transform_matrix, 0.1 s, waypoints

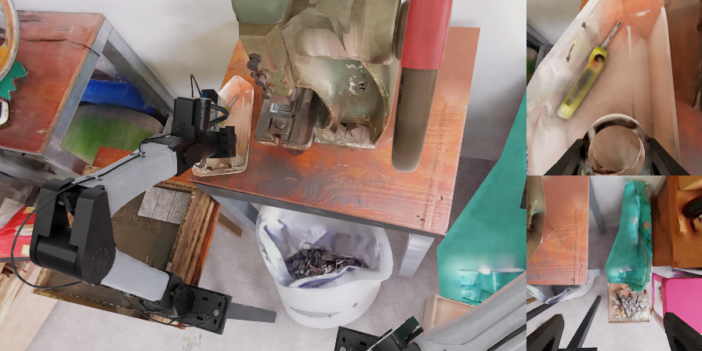R 276 -391 320, 46 -2 -89, -2 -100 1, 92. L 379 226 55, 51 10 -85, 15 -99 -2, 57. Camera 43 -188 870, 29 32 -90, 25 -93 -25
right matrix: 0.886 -0.017 0.464 0.276 -0.010 -1.000 -0.019 -0.391 0.464 0.012 -0.886 0.320; gripper: 0.092
left matrix: 0.844 0.154 0.513 0.379 0.121 -0.988 0.099 0.226 0.522 -0.021 -0.853 0.055; gripper: 0.057

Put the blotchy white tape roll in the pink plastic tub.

right matrix: 0.885 -0.017 0.465 0.276 -0.010 -1.000 -0.019 -0.391 0.465 0.012 -0.885 0.320
left matrix: 0.864 0.156 0.478 0.368 0.130 -0.988 0.088 0.229 0.486 -0.014 -0.874 0.027; gripper: 0.016
